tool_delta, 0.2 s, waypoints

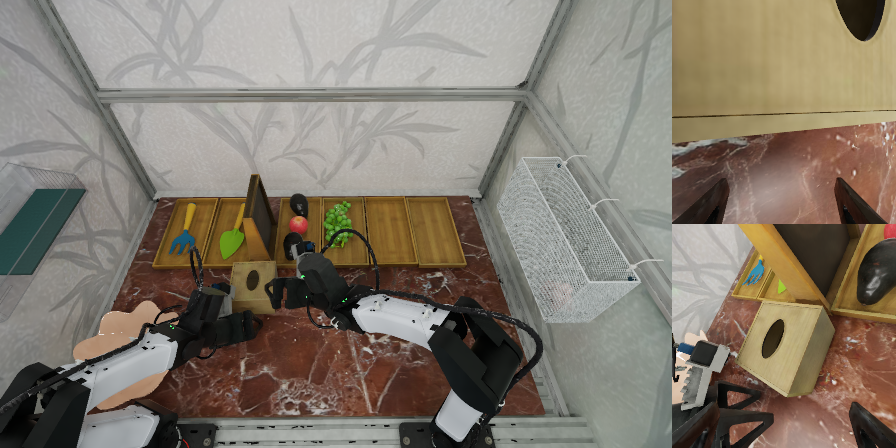R -124 743 427, -68 55 49, 73 53 42, 94. L -226 849 369, 40 80 45, 89 -46 3, 74. Camera 886, 0 77 64, 100 0 0

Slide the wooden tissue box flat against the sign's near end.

R500500500500500500499 L533507509498502502499
